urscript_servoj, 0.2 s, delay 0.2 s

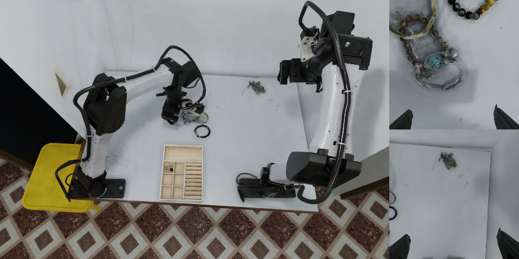R joints -13 76 99 -85 -5 -12, 267 -353 320, 47 -1 -88, 1 -100 1, 92. L joints -44 124 101 -71 0 61, 293 34 66, -4 5 -100, -97 24 5, 86. Camera -196 -45 872, 46 0 -89, 0 -100 0
servoj([-0.2284, 1.3280, 1.7194, -1.4874, -0.0902, -0.2052]) # right
rq_move(0) # right
servoj([-0.7597, 2.1606, 1.7648, -1.2421, 0.0081, 1.0609]) # left
rq_move(17) # left

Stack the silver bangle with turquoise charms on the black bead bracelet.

servoj([-0.7797, 2.2042, 1.8172, -1.2177, 0.0021, 1.0555]) # left
rq_move(19) # left
